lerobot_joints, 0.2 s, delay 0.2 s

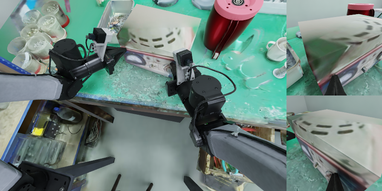R joints 28 114 48 53 -2 -2, 449 -57 112, 84 49 -24, 51 -86 1, 0. L joints -12 117 53 50 29 7, 489 127 112, 73 -65 -23, -66 -75 -1, 0. Camera 193 -56 517, 32 17 -93, 21 -97 -10
{"right_j1.pos": 28.5, "right_j2.pos": 113.6, "right_j3.pos": 47.5, "right_j4.pos": 52.9, "right_j5.pos": -2.4, "right_j6.pos": -2.1, "right_grip.pos": 0, "left_j1.pos": -11.6, "left_j2.pos": 117.5, "left_j3.pos": 53.3, "left_j4.pos": 50.4, "left_j5.pos": 28.8, "left_j6.pos": 6.5, "left_grip.pos": 0}

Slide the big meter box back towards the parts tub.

{"right_j1.pos": 15.9, "right_j2.pos": 118.0, "right_j3.pos": 56.4, "right_j4.pos": 47.2, "right_j5.pos": -17.7, "right_j6.pos": -7.2, "right_grip.pos": 0, "left_j1.pos": -18.2, "left_j2.pos": 118.9, "left_j3.pos": 54.9, "left_j4.pos": 50.7, "left_j5.pos": 10.4, "left_j6.pos": 2.6, "left_grip.pos": 0}
